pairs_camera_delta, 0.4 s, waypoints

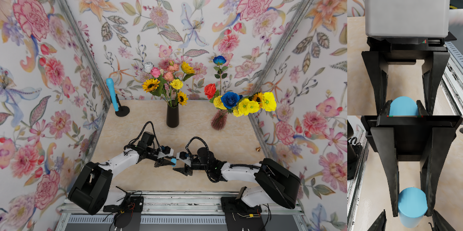R 14 264 788, -92 11 38, 17 -76 62, 58. L -2 244 772, 91 37 19, -17 75 -64, 28. Camera 881, 1 -63 -77

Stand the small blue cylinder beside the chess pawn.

R: position x=-10 y=+1 z=+4 rotation rx=-0.3 ry=+0.0 rz=+0.5 grip=-7 | L: position x=+0 y=+0 z=+0 grip=-7
